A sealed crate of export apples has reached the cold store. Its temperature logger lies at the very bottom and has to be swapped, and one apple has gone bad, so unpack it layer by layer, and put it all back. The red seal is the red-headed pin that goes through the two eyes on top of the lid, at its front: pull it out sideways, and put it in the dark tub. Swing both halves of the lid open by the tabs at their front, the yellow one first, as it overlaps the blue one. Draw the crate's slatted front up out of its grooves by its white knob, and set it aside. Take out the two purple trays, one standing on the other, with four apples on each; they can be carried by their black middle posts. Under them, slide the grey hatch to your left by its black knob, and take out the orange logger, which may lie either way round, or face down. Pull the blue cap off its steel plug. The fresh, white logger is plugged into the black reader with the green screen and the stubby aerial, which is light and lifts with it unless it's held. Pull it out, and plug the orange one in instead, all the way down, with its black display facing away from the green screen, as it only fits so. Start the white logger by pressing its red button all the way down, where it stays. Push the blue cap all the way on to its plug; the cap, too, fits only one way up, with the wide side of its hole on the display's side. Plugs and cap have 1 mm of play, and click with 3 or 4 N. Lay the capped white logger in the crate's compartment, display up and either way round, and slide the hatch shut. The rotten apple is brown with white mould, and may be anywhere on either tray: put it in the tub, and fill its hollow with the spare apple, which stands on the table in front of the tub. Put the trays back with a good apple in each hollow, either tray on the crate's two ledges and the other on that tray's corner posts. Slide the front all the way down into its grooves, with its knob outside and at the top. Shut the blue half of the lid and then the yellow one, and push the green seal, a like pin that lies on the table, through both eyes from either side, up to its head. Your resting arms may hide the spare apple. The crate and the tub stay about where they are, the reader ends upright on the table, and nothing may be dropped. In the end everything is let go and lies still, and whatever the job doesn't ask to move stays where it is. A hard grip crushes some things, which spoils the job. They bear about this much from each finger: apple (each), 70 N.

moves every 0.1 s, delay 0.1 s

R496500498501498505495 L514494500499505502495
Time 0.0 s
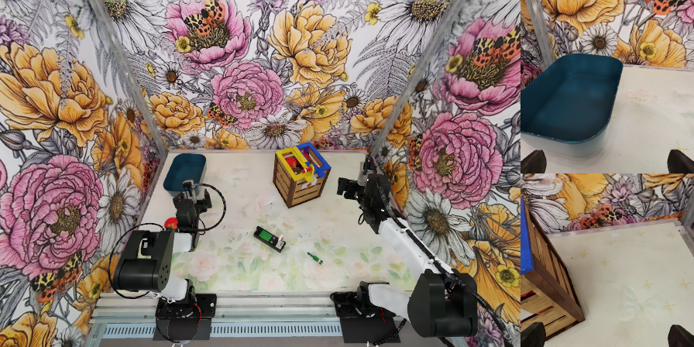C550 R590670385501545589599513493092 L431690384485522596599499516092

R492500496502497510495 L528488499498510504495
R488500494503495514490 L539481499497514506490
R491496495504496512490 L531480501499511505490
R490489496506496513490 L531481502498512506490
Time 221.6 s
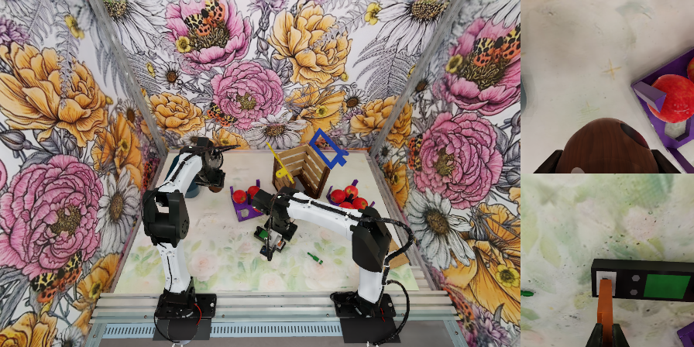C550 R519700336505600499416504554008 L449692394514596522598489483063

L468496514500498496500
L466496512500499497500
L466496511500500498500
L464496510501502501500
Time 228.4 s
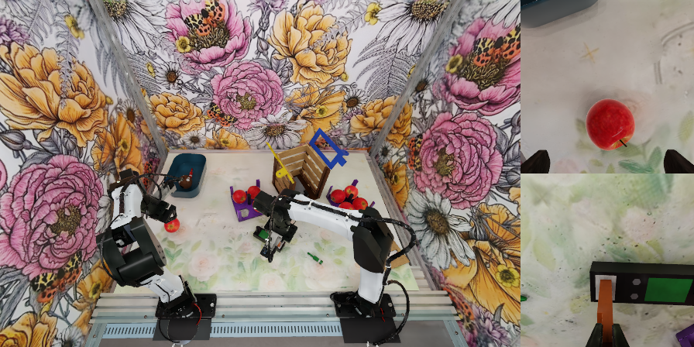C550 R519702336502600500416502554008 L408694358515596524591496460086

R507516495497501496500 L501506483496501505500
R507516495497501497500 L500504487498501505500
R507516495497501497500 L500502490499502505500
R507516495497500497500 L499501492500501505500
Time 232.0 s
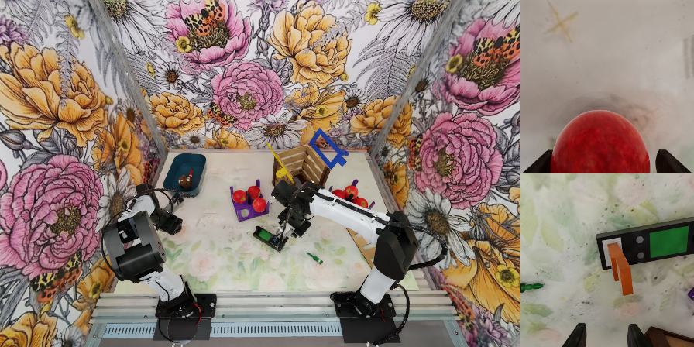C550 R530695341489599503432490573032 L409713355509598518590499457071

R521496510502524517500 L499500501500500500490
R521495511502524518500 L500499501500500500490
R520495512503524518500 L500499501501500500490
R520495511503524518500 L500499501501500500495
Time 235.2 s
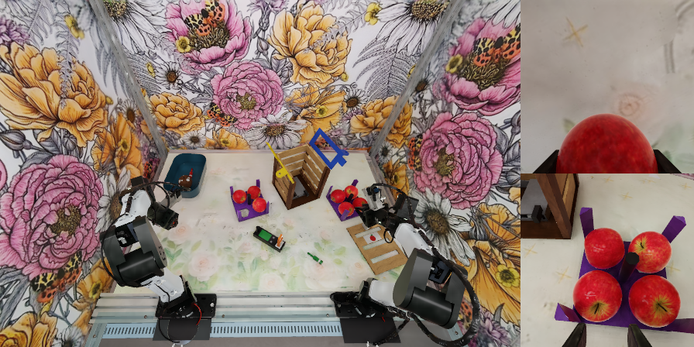C550 R603695370472561574593498537032 L409704355509598518590499457063

R505498519506503503500
R505497518506503502500
R505495517506503501500
R504493516506503501500
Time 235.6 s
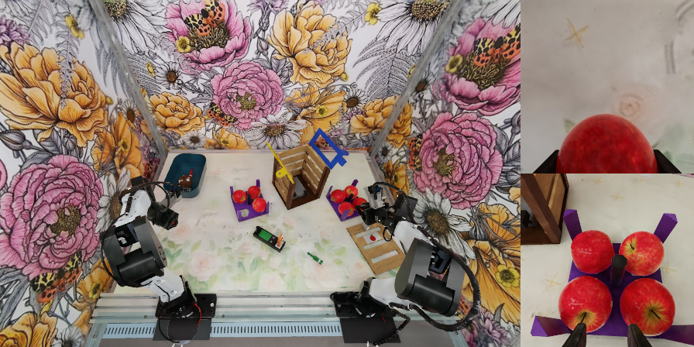C550 R604698373472560575594501534032 L409703355509598519590500457063

R503493516506503500500
R503493516505503500500
R504492515505503499500
R505492512505503499500
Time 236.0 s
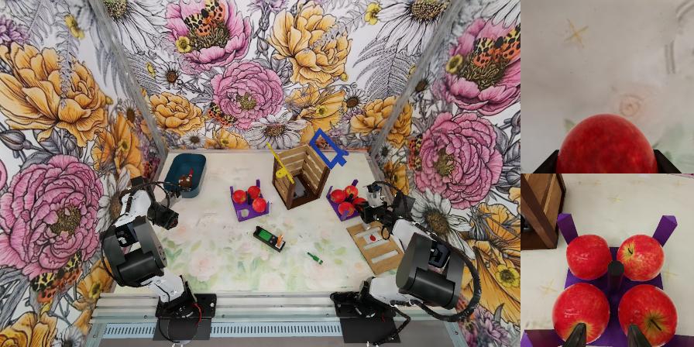C550 R604699376472559575594503533032 L409703355509598519590500457063

R505491510505503499500
R504491508505502499500
R504491507504502499500
R504492507504502498500
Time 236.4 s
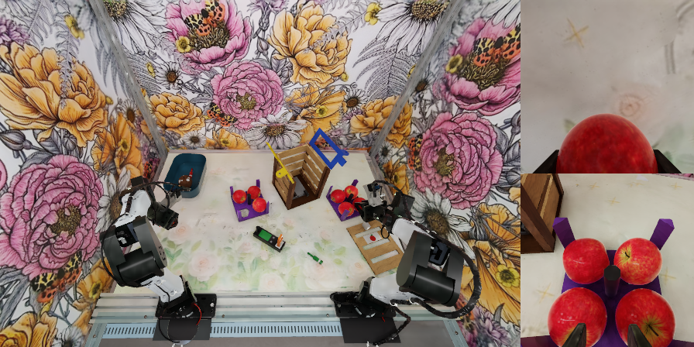C550 R604699377472559576594503533032 L409703355509598519590500457063

R503492506504502498500
R503493506504502499500
R502494504503501499500
R501496502
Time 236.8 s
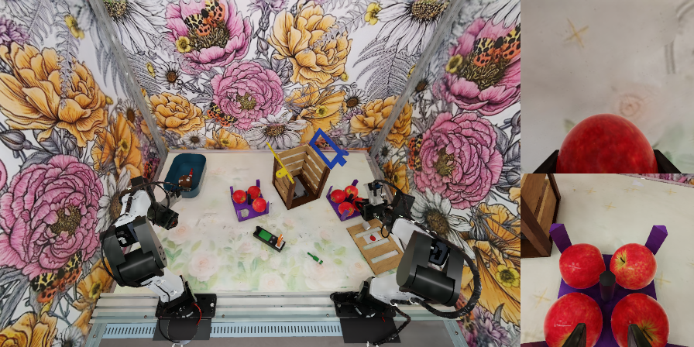C550 R605697378474556578595501531032 L409703355509598519590500457063

hold
hold
hold
hold
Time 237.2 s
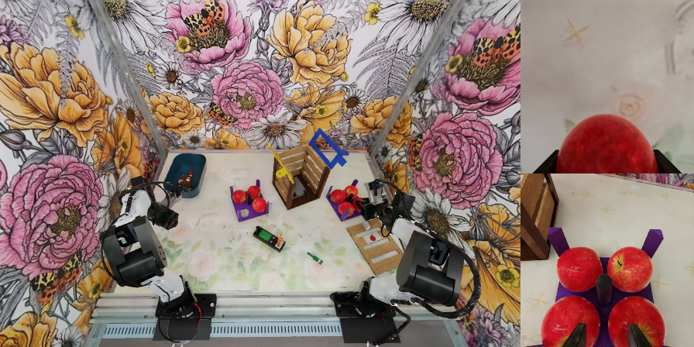C550 R605697379474556579595500531032 L409703355509598519590500457063

R498502503 L514497505500499499500
R496505507 L528494510501498498500
R495507510 L540492514501497498500
R497509509 L532491510502496498500
R499509510 L530489510503494498500
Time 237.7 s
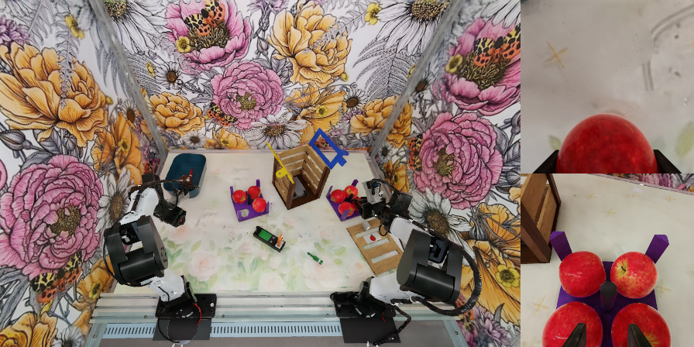C550 R604697380474556579595500532032 L418703358511598517590498456063

R499508511 L531486512504493499500
R498509513 L536485514504492499500
R499507511 L529486512504494499500
R500507511 L526486512504492499500
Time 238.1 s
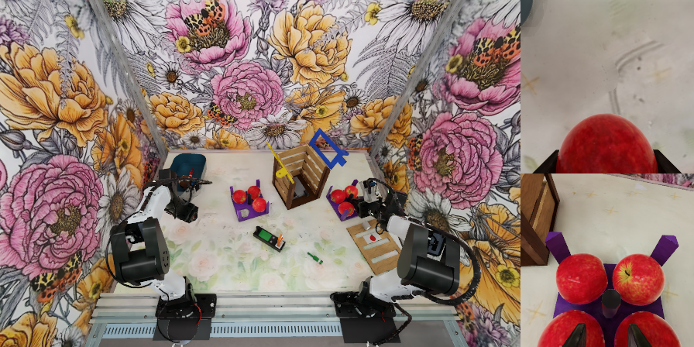C550 R602700383473556578595500532032 L430701362514597519590496457063

R500507513 L528485513504492499500
R498509514 L535484516504492499500
R499508511 L528486514504494500500
R499508511 L526488514504493500500
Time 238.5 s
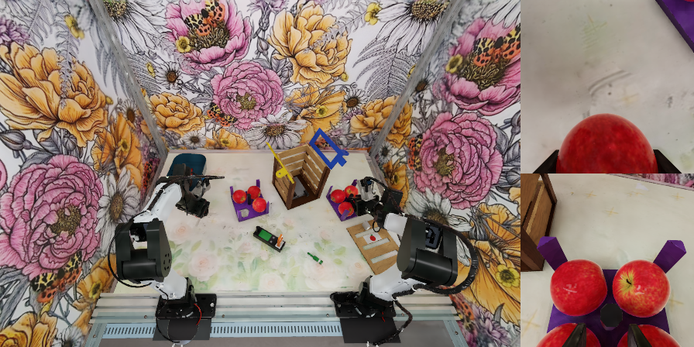C550 R601702386473556578595500532032 L441698366516596521591494460063

R500508512 L526491513502493501500
R499510514 L532490516502493501500
R499509511 L526493513502495501500
R501506507 L525494512501495500500
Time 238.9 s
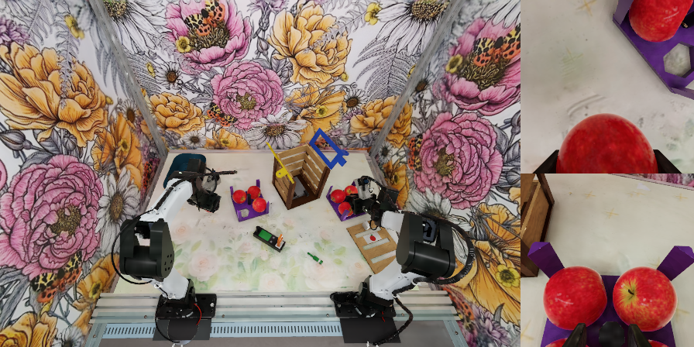C550 R600704390474556579595500532032 L452694370517596524592493461063

R501505502 L526493511500495501500
R502505501 L532490515500497501500
R501505501 L526492510
R501505501499500501495 L526496506499498503500
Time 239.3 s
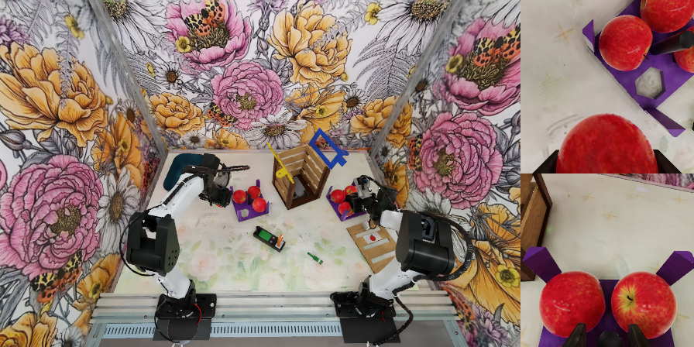C550 R600704391474555579595499532032 L465691375519595525592492461063

R501505500499500501495 L527500502497499506500
R501504499499500500490 L534500504496500507500
R500504498498500500490 L526501502497500506500
R500503498498500500490 L521511500496500508500
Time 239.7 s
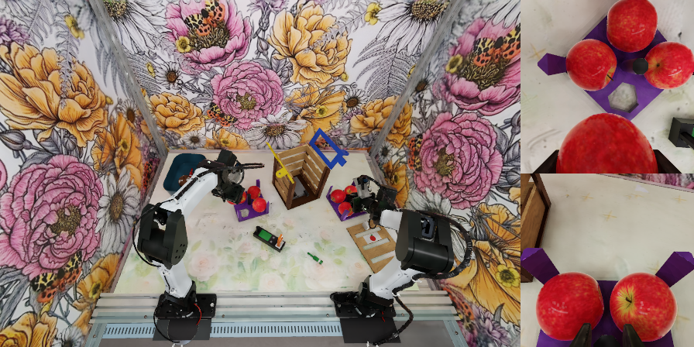C550 R601704391474555579595500531022 L475690376518596522590493458063

R500502498499500500490 L516519498496499509500
R500502499499500500492 L515522500496500510500
R500502499499500500492 L509516499498499508500
R500501499499500500495 L501507500500498505500
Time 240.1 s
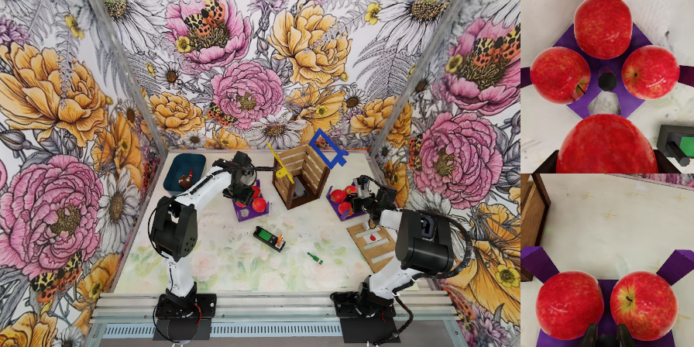C550 R601705391474556579595500531016 L483695375514598517589495455063

R500501499499500500495 L494500502501497504500
R500501499499500500505 L493499503502498504500
L494499502502498504500
L494499502502498504500
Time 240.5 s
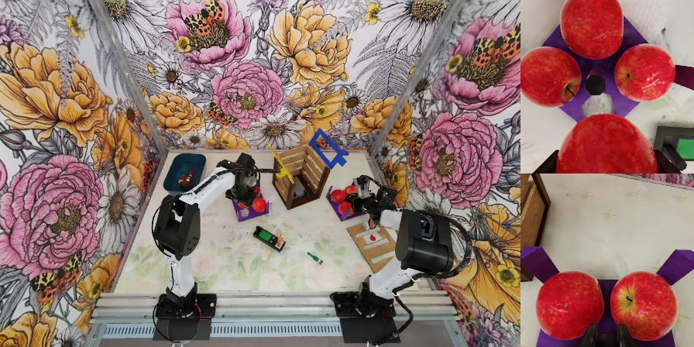C550 R601705391474556579595500531016 L484696375512598516589496455063

R500493499 L495499502501498503500
R500487499 L496499501
R500482499 L497499501
R500482499
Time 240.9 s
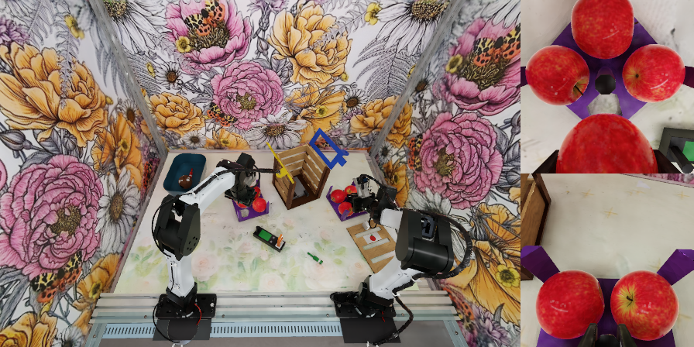C550 R601705391474557577595500532016 L483696376510598517590499457063

R500478499
R499475501504500501500
R499472502505500501500
R498469504506500501500
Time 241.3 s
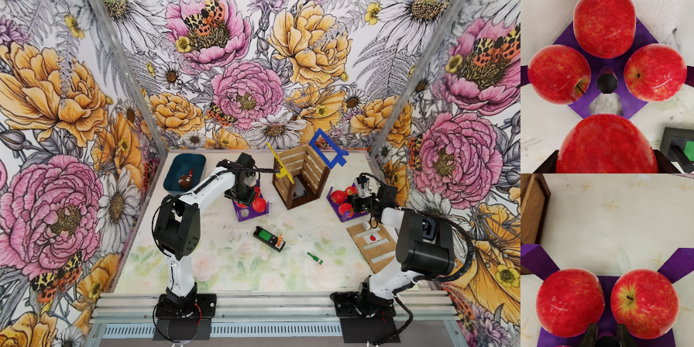C550 R601705389474561575595502531016 L483696376509598518590499457063

R498466505507499501500
R498464507508499501500
R499464508509499500500
R499464510510499500500
